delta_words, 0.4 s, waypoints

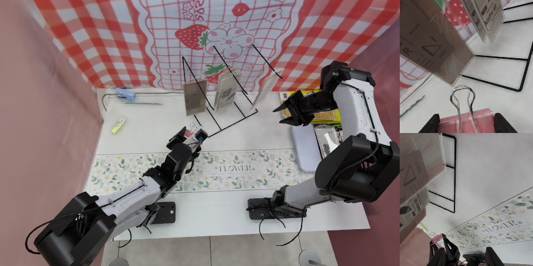R 283 622 334, -50 86 13, 53 41 -74, 42. L -29 697 294, 24 40 88, 74 51 -44, 55. Camera 799, 1 92 39, 100 -1 0

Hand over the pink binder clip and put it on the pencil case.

R left 85 up 37 near 48 tipaway 13 ccw 19 tipleft 7 close 1 L right 95 up 34 near 11 tipaway 12 cw 10 tipleft 7 close 6
